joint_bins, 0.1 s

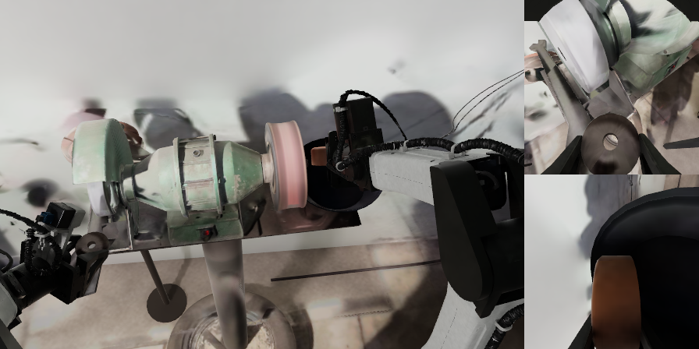R joints 3 101 57 -4 7 96, 453 -219 86, 68 -10 -73, -73 7 -68, 34. L joints 29 87 40 -11 52 54, 335 251 102, 66 -54 -53, -65 -76 -3, 53. Camera -74 43 765, 60 -12 -79, -20 -98 0

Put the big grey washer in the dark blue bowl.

128 128 127 129 128 128 0 126 120 123 130 125 122 35
